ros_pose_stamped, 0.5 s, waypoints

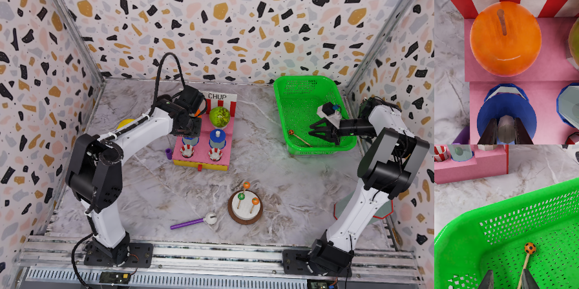R 424 -325 119, 26 79 -55, 95 -31 1, 26. L 404 120 114, 44 -4 -90, -9 -100 0, 16. Camera -102 14 843, 53 0 -85, 4 -100 2
right_pose: {position: {x: 0.4238, y: -0.3247, z: 0.1189}, orientation: {x: -0.711, y: -0.520, z: -0.384, w: 0.277}}
right_gripper: {position: 0.0257}
left_pose: {position: {x: 0.4043, y: 0.1198, z: 0.1141}, orientation: {x: 0.973, y: -0.043, z: 0.228, w: 0.009}}
left_gripper: {position: 0.0156}

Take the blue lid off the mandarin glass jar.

right_pose: {position: {x: 0.4238, y: -0.3249, z: 0.1182}, orientation: {x: -0.713, y: -0.518, z: -0.381, w: 0.279}}
right_gripper: {position: 0.0263}
left_pose: {position: {x: 0.4053, y: 0.1198, z: 0.1161}, orientation: {x: 0.972, y: -0.044, z: 0.231, w: 0.008}}
left_gripper: {position: 0.0091}
